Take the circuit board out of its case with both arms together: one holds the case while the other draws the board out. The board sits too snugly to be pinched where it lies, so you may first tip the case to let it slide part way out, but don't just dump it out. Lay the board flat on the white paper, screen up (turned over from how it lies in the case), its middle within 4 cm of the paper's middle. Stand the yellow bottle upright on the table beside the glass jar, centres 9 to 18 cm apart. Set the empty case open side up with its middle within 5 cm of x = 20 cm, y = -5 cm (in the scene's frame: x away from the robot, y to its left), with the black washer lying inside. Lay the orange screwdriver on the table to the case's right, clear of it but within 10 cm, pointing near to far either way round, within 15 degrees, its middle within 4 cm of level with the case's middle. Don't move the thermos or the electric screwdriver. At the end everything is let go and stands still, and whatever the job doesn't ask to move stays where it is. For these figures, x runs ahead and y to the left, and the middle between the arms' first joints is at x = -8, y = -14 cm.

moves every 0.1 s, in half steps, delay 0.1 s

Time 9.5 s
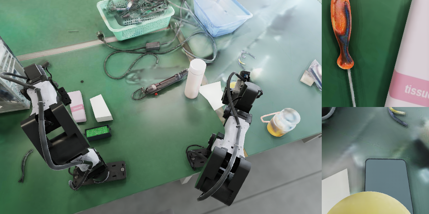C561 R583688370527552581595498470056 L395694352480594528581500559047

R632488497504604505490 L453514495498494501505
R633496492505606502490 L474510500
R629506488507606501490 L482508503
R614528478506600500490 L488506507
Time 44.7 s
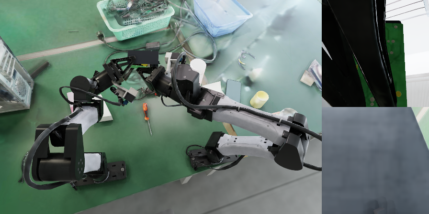C561 R481639356424515563526596508009 L479636364584475549504591540041

R498510494 L501506502439518466490
R499510496 L501506502448516471490
R499512496 L499508503456512477490
R498510494 L499508503470508484490
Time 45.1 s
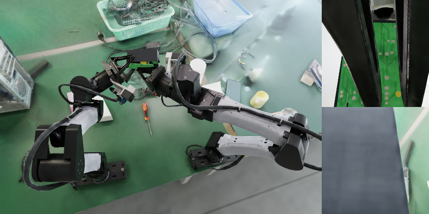C561 R481638356424515563525596508009 L479635364584475549519597518041

R499508492 L501508502481506490490
R500500485500498500540 L499506503487504494490
R502494478500498500540 L500508504490502497490
R505486474500500500540 L500508504492500497490
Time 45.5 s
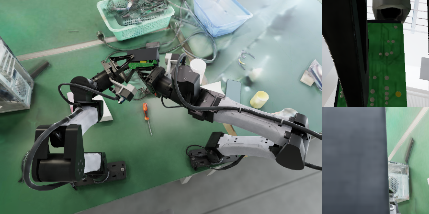C561 R480638354423515562525596508039 L479635364584475548523597510041

R506482476500502500530 L500508504493500499490
R508470482499500503518 L500506504495500498490
R512458487500498504500 L500506504
R512450491500486504500 L500504504
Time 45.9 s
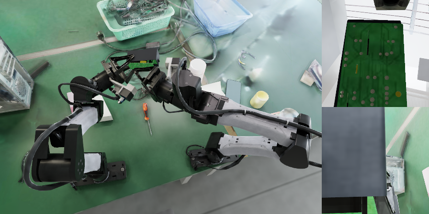C561 R481639350423518561528596506078 L479636364584475548524597508041

R510448492498476505500 L500504504
R509454490495460504500 L500504504
R504458483494448502500 L500504504
R500458474494436502500 L499502503
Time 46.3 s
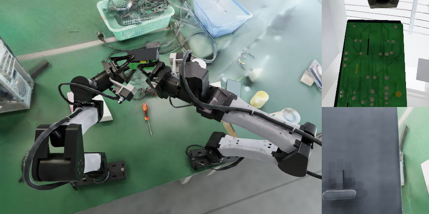C561 R485636351419522555528596503078 L479636364584475548525597507041

R495458465494428502500
R496464463494426502500
R496476463494428500500
R500478472497438503500
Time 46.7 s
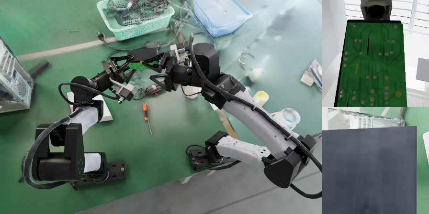C561 R488634351409527531529596501078 L479636364584475549525597507041

R502476482501448508500
R501474493508462510500
R501474504510472509500
R502476506510482509500
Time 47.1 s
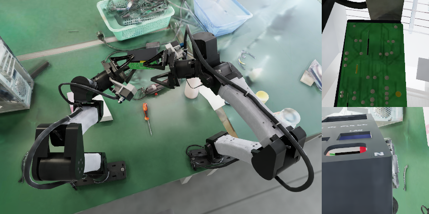C561 R489636352405529511529596501078 L479636364584475549525597507041

R502478506509488507500
R501476502509490505487
R500478504509492505487
R500478504509494505493
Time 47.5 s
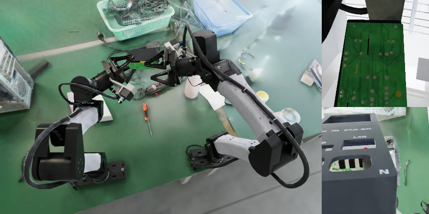C561 R489636352404528507528596503068 L479636364584475549525597507041

R501478504509494505500
R501480504508496503500
R501480504506496504500
R501484502506496504500
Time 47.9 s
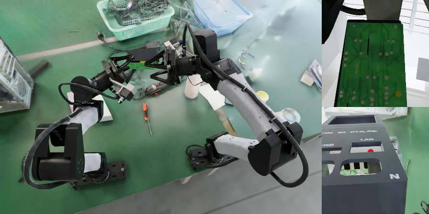C561 R489635352404527507527596504065 L479636364584475549525597507041

R500490500
R498494501
R499496503
hold
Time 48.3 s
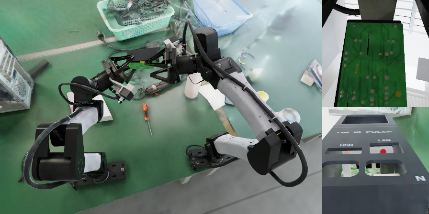C561 R489633352403525505526596506065 L479636364584475549525597507041

hold
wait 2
R501502497500500500493
R501504497499500498493
R500502496499500498489
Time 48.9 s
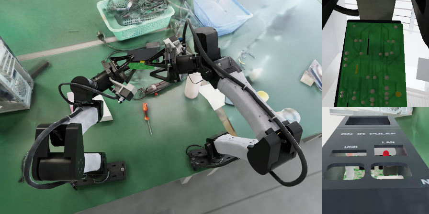C561 R489633353403525505525596507060 L479636364584475549525597507041

R500502496500500500492
R500502496
R500502496
R500504496
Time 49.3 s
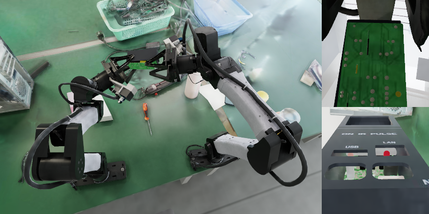C561 R489633353403525505525596507050 L479636364584475549525597507041

R500504496
R500504496497502499474
R500502496497502499474
R501504497497502499487
R502504499497502499490
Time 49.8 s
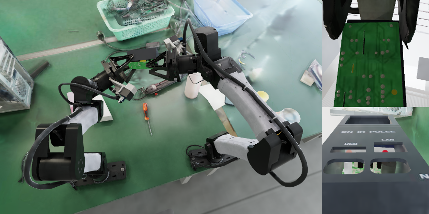C561 R489633353403525506526596507035 L479636364583475549525597507041

R502504499497502499490
R502504499497502499490
R502504499
R500504500
R500504500
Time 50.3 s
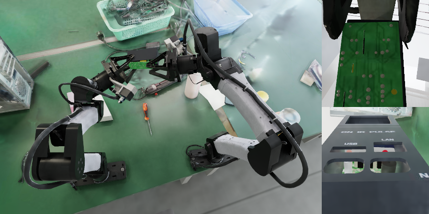C561 R490633352403525506526596507035 L479636364584475549525597507041

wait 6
R500504496
R500506494
R499508486
R498508479
R496508474 L497498503
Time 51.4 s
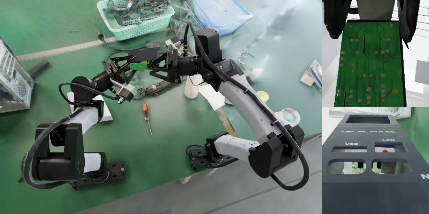C561 R490633351404525508526596507035 L480636364585476547525597506041

R494506468 L496498506
R492504462496494500490 L494496507502494499490
R491504456494492502490 L493496509502492499490
R492502458494492502490 L493494509504492499490
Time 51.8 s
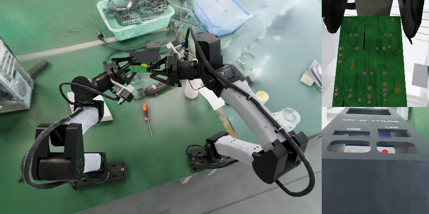C561 R490634349404526511527596508035 L480637363586476546524597504041

R492498458494490502490 L492492507504494499490
R493494471497492503490 L493492505
R494494481 L498496501
R505486491503496503490 L497498499498502501490
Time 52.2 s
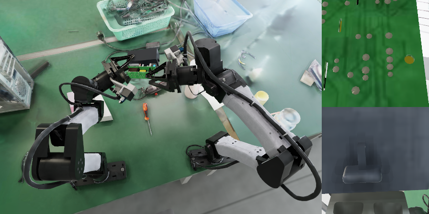C561 R489634343404526507527596506035 L479636365583475550524597508041

R515478494505496502490 L492498501498500501490
R540468497508496503490 L477498507498494501490
R562456499512496502490 L460496514500488500490
R569450500516494507490 L453494517500484500490
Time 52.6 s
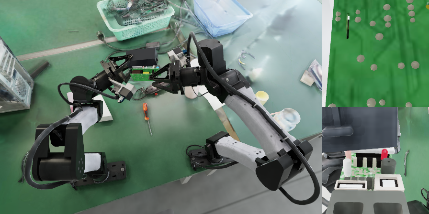C561 R494636343405530508530595499035 L476637366582476552524597508041

R564438492526486511490 L458496513500488500490
R544448487527482513490 L468496506500492500490
R526454490530480516490 L479498502
R509456494529482514490 L493498499
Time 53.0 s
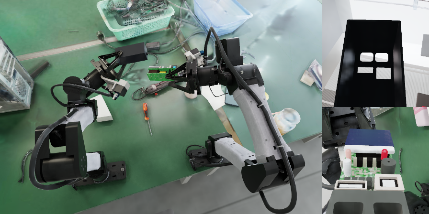C561 R505634342406532510531595494035 L468636369576475560523597511041

R500458496527484513490
R497458497524488512490 L507504495496506500490
R497464499520490512490 L507504497496506500490
R497464499517492510490 L507502495496506500490
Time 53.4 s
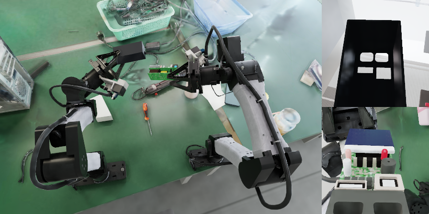C561 R506634342405530507530595499035 L467636369575474561523597513041

R497464499514492509490 L507502495496506500490
R497470499512494508490 L507502495496506500490
R497482499507496506490 L506502498
R498494501 L504500499
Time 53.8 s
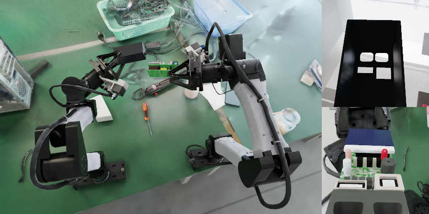C561 R506630342404526506526596505035 L468636369576475560523597511041

hold
hold
hold
hold
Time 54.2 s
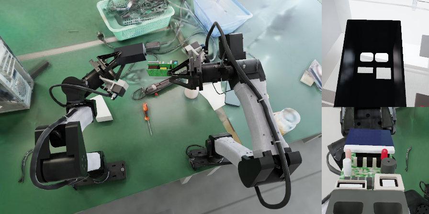C561 R506629342403525506525597507035 L468636369576476560523597510041

R508510503502508495490 L503512497491496495490
R514518507504514490490 L503528492483494490490
R536534520511534478490 L503544486471486475490
R553550531518550469490 L503560481458478465490
R573568544520566460490 L499570486447470454490
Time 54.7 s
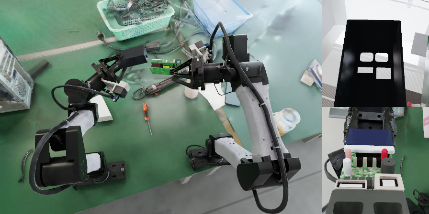C561 R509630343405528516530595510035 L469642367574478564530596499041

R589582555518576454490 L490570491443462449490
R605592564515584451490 L481574497439458445490
R617594567515590451490 L474576500438454441490
R629600571513592452490 L472580500438452441490
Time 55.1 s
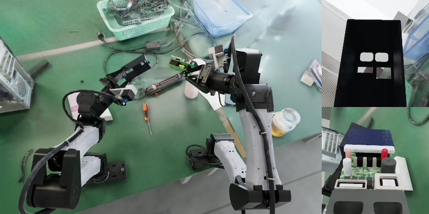C561 R520637349424538553552584513035 L472654364560487579552581474041

R640604571511596452490 L470584499438450441490
R647616571507598452490 L468588495436448442490
R651624567502598452490 L469592493436446442490
R644634559497594449490 L469592487438442441490
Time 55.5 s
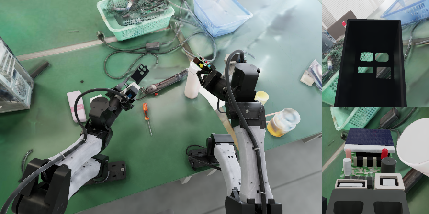C561 R537650360463542583571570497035 L473668363543506590576552461041

R636640549493590449490 L471596481438438443490
R619648534487582445490 L471596475443432448490
R608658522480576444490 L472592472446426451490
R591664502475568437490 L470582469456420459490
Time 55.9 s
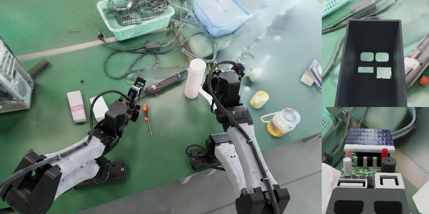C561 R551670371503546589580552470035 L473687357524536590593519468041

R581660487473560433490 L472568468466416464490
R570642476476550430490 L466560464481420473490
R563624469481544430490 L462560464490424480490
R551602467486536439490 L465546471502438484490
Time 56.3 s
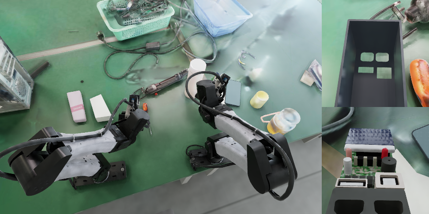C561 R557696374534551579583522449034 L471704349497559580600509498041

R543586468492528447490 L471536481507450486490
R538562472499522460490 L481518497513466489490
R534550471500518468490 L486514501512478491490
R533532470499516477490 L487512501507488497490
